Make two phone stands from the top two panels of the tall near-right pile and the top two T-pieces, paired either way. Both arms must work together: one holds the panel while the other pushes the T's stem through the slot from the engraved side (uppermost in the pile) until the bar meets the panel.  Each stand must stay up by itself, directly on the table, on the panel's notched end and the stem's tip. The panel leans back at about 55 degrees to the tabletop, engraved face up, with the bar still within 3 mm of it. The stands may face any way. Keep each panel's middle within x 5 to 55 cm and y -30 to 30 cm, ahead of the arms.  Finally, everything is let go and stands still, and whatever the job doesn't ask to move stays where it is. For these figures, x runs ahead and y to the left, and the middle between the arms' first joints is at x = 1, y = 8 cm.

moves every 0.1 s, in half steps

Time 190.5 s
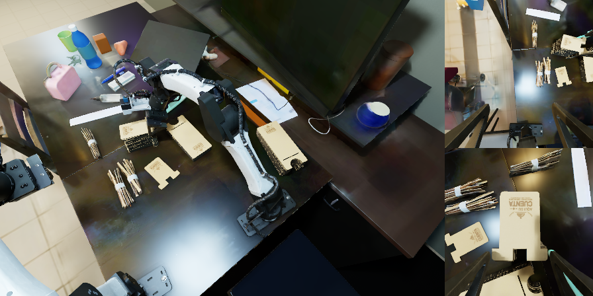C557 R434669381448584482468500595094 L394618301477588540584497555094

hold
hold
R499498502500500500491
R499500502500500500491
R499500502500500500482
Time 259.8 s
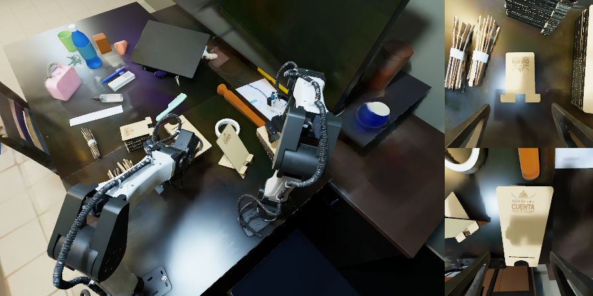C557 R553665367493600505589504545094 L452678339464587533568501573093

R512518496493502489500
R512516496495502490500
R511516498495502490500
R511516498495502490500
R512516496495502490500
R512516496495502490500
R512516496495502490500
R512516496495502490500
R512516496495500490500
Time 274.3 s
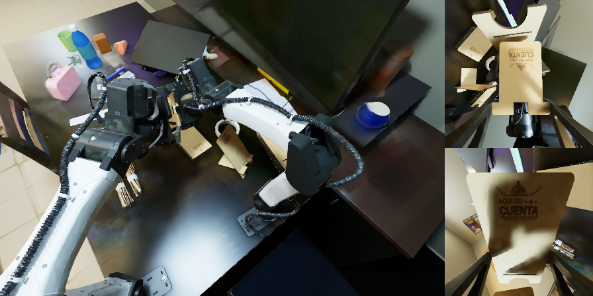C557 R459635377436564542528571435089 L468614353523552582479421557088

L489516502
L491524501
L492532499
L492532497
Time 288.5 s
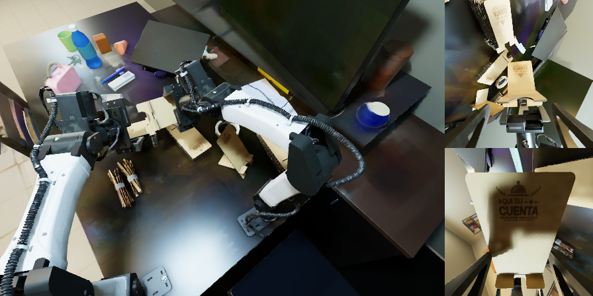C557 R458636375436564542529571435089 L437630354521562576482426565093

R497494484512490496490 L440478400481532540500
R497490467524480492490 L454472396482538538500
R498488453534472487490 L457468393483540536500
R495488447540468484490 L458470392483540536500
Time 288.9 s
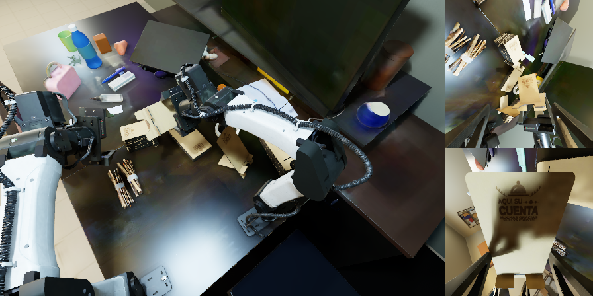C557 R458635368433562540537575445089 L423628342514572568506431572093

R496490452542470483490 L460472392483540536500
R498494457545472482490 L462472393483540536500
R500494460547472481490 L464472394483540536500
R499490461547472481490 L461472395483540536500
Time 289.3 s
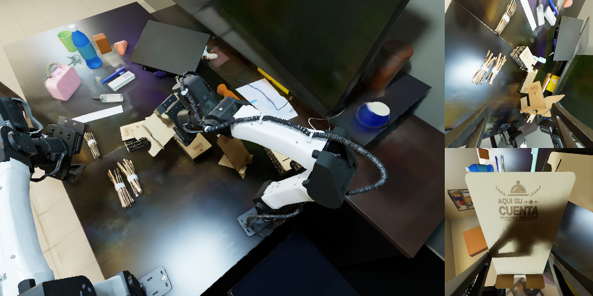C557 R457633358430560538551580468089 L412625329509580560530441575093

R498488463549472481490 L459472394483538536500
R498490463547472481490 L457472395480538538500
R501494462547472481490 L457474395480538538500
R501496462547472481490 L458476398480538538500
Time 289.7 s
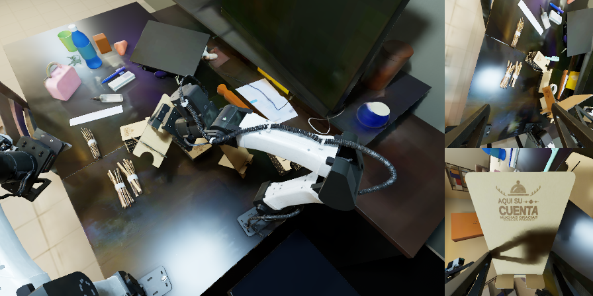C557 R456631349426556537559580496089 L401621315499585553552455573093

R502496460547474481490 L468484412482534532500
R502496460547474481490 L478486426484530526500
R501496462547474481490 L492484446489524519500
R502496465547474481490 L497480456493520514500
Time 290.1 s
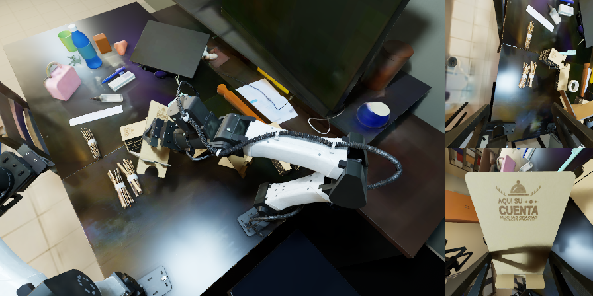C557 R455630339423554534563574523089 L394620306492588547566470569093

R502496465547474481490 L503480467495514509500
R503496463547474481490 L506482470498510506500
R503500463547476481490 L512484479499506502500
R502502465549476481490 L516486485
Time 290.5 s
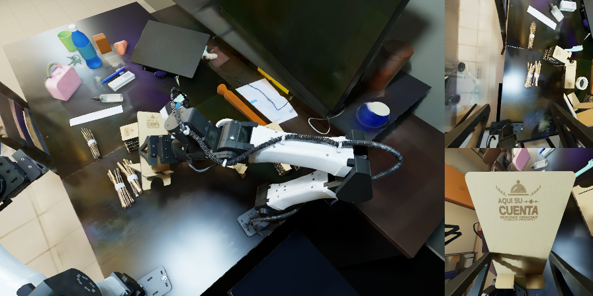C557 R455630329421553531561563548089 L392620303490589545571475566093

R503508467549476481490 L519486488
R503514467549476481490 L521486488
R504524470549476481490 L520486490502500494500
R504532470548476483490 L520486490502500494500
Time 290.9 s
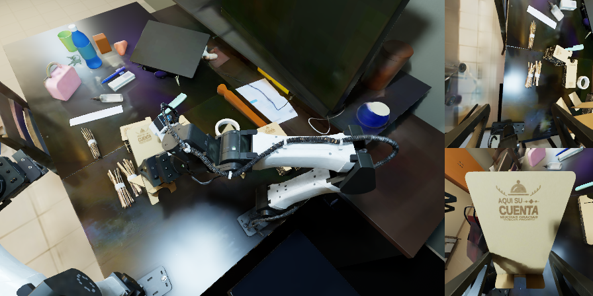C557 R456633320420554527555545570089 L392620303490589545572475565093

R505550474548476483490 L520486490502500494500
R502558475549476488490 L520486490502500494500
R500574477548474492490 L520484490502498494500
R497582478548474496490 L520484490502498494500
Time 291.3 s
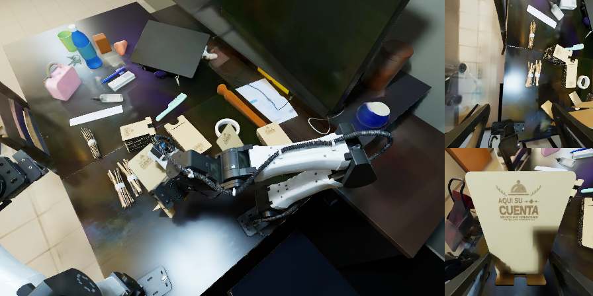C557 R460648314423559524544523587089 L392620303490589545572476565093

R493584478547474498490 L520484490502498494500
R489582477546474502490 L520484490502498494500
R495556485533484508490 L520484492502498494500
R503542492522494510490 L520484492502498494500
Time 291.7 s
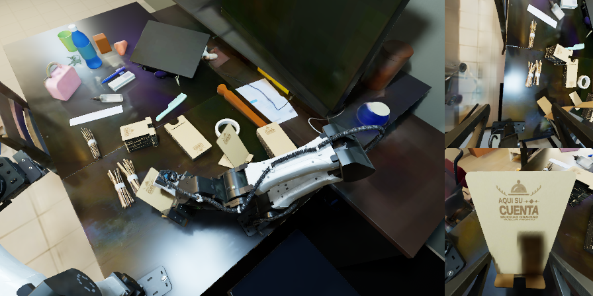C557 R463665308423560521530505595089 L392620303490589544572476565093

R506526502513502511490 L520484492502498494500
R503510503510506514490 L520484492503498492500
R500498506507508515490 L520484492505498493500
R500498506506508513490 L517488493505500493500
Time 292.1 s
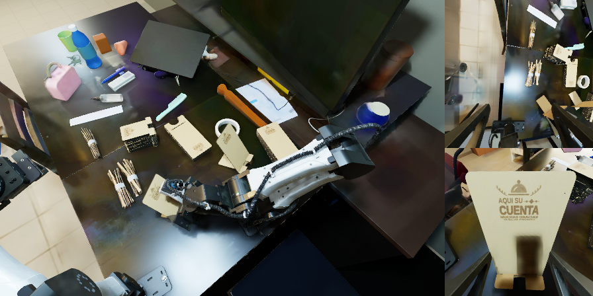C557 R465670307421558522528502596089 L392619302490589544572476565093

R499496508505510510490 L517492495503500492500
R497494509504510508490 L517492495503500492500
R494492511504508508490 L516490497504500495500
R496492511502510507490 L515490499504500495500
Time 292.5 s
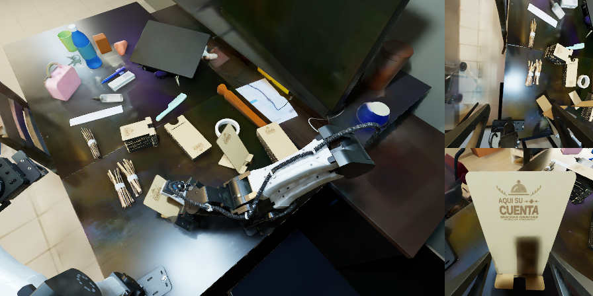C557 R466670307421557522528501596089 L392619302490589544572476566093

R494492511502510507490 L515490499504500495500
R496494511502510507490 L515490499504500495500
R496492511502510507490 L515490499504500495500
R496492511502510507490 L515490499504500495500
R494492511502510507490 L513490498504500495500
R494492511502510507490 L513492500504500495500
R496492511502510507490 L510494501
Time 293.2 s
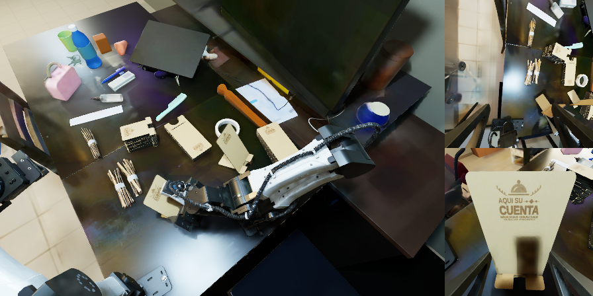C557 R466670307421557522528501596089 L393618301491589544572475565093

R494492511502510507490 L508496501
R494492511502510507490 L506496500
R496492511502510507490 L506496502
R494492511502510507490 L506496502
R494492511502510507490 L504496501
R494492511502510507490 L504496501
R494492511502510507490 L504496501
R496494511502510507490 L504496501
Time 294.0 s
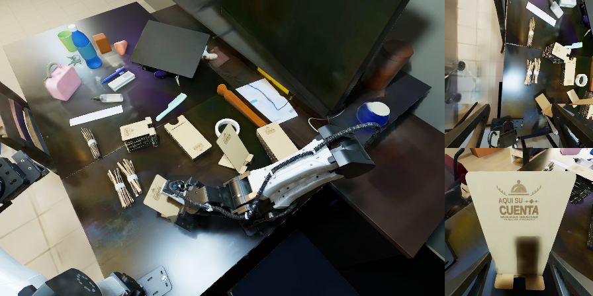C557 R466670307421556523529501596089 L394618301492589544572475565093

R495494509502508507490 L504496501
R495496507501506504490 L504496499
R496496505 L504496499
R497498503
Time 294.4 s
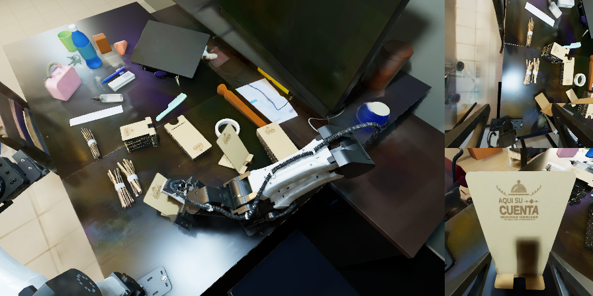C557 R465669308420555525530501595089 L394618302492589545572474565093

R497498503
R497498503
R497498503
R497498503
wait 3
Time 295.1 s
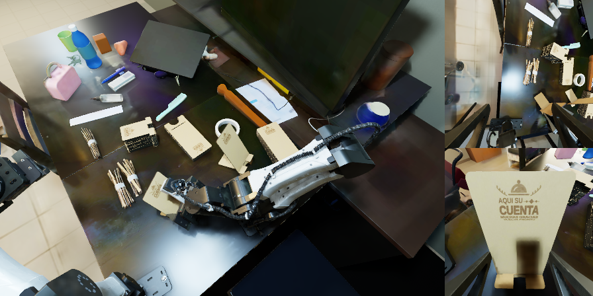C557 R465669308420554526532502595089 L394618302492589545571473565093

hold
R505506498
R510508495
R515512495
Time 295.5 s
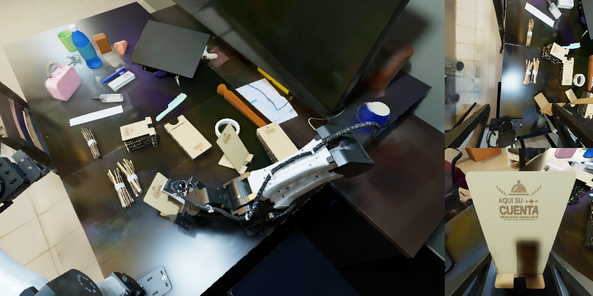C557 R465670308420554526532501595089 L394618302492589545571473565093

R516512497
R516508497
R513506498
R511504500
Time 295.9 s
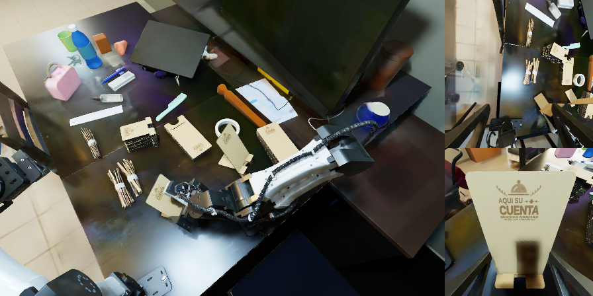C557 R467671307420554526532501595089 L394618302492589545571473565093

R508502501
R508502501
R508502501
R508502501
R508502501
R508502501
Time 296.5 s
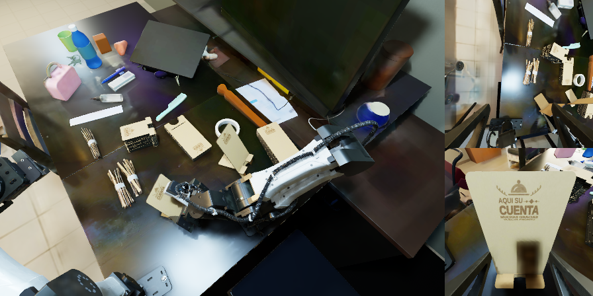C557 R467670307419553526532502595089 L394618302492589545571473565093

R508504503
R506506502
R506506502
R504506501
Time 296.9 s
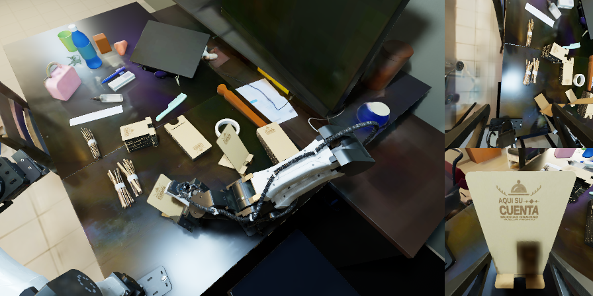C557 R467670307419553526532502595089 L394618302492589545571473565093

R504504501
R502504501
R502504501
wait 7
R502502501499498497514
R502502501499498497506
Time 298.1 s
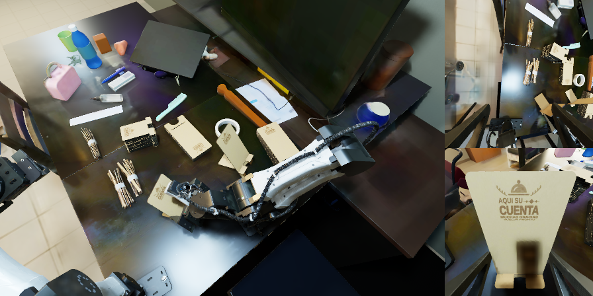C557 R467671307420554526532502595091 L394618301492589545571473565093

R501502498501498498505
hold
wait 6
R520486492
R539472486
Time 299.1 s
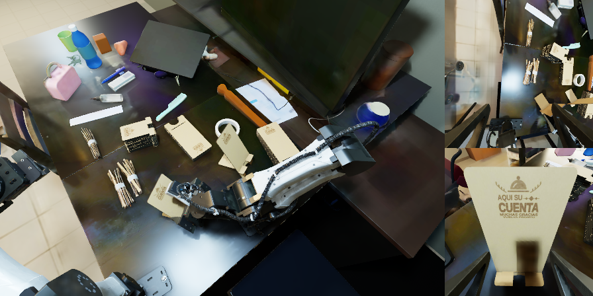C557 R469671307420555525530501595094 L394618301492589545571473565093

R545450486
R541438493
R528442504501510498500
R525452507501510496500
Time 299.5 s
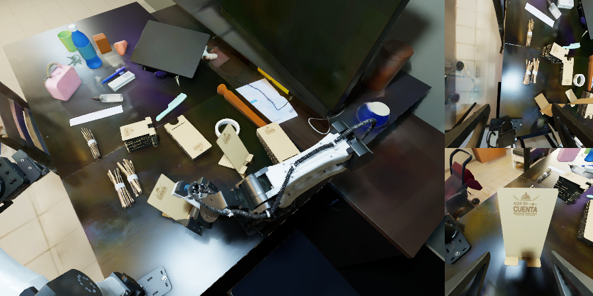C557 R474662304419554522528502596094 L394618301492589545571473565093

R522468510501510496500
R518472509501508498500
R510476508499508502500
R504478508501506504500
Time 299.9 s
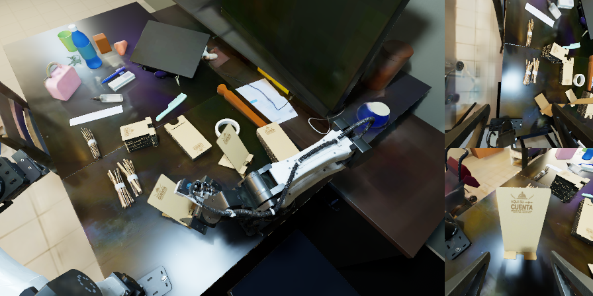C557 R477661304421556524529500596094 L394618301492589545571473565093

R500480506501506504500
R499478504500506506500
R499478504500506506500
R497478503498506506500
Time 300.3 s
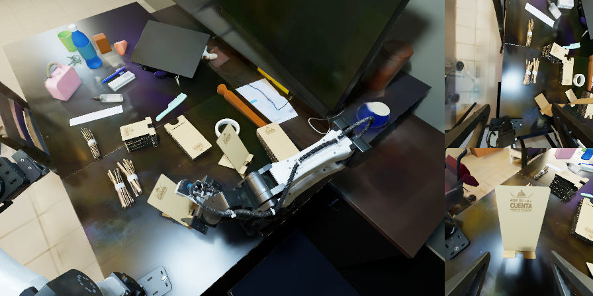C557 R477661304421557524529500596094 L394618301492589545571473565093

R496476505497506508500
R496476505497506508500
R496476505497506508500
R496476505497506508500
R496478505497506508500
R496478505498506506500
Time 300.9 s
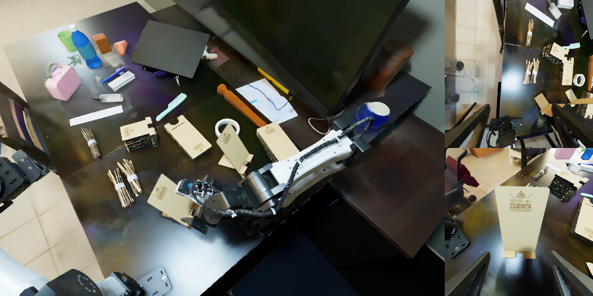C557 R477661304421556524529500596094 L394618301492589545571473565093

R497480503498506506500
R497482503500504506500
R497484503501504504500
R497486503
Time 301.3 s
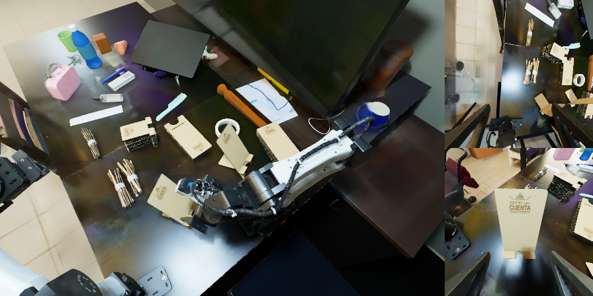C557 R477660304421556524530501595094 L394618301492589545571473565093

R497486503
R497486503
R497486503
R497486503
R497486501
R497490501
hold
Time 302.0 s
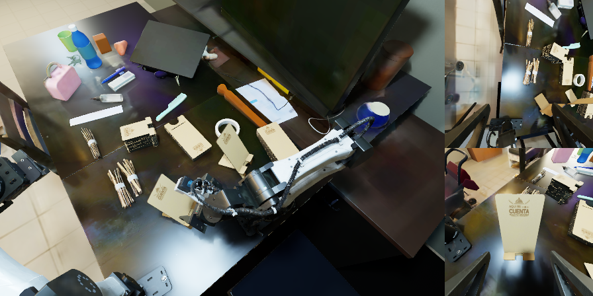C557 R477658305420555525531501595094 L394618301492589545571473565093

hold
hold
hold
hold
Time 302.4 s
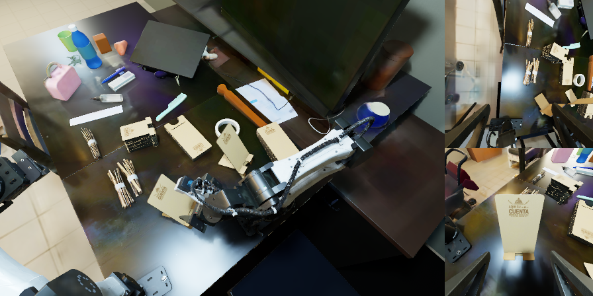C557 R477658305420554526531501595094 L394618301492589545571473565093

hold
hold
hold
hold
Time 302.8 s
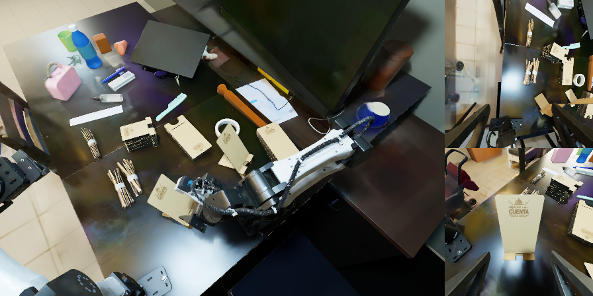C557 R477658305420554526531501595094 L394618301492589545571473565093

hold
hold
hold
hold
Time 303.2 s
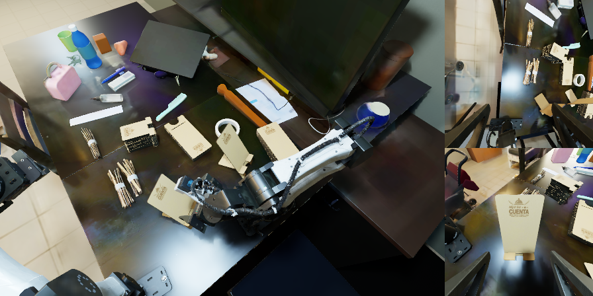C557 R477658305420554526531501595094 L394618301492589545571473565093

done
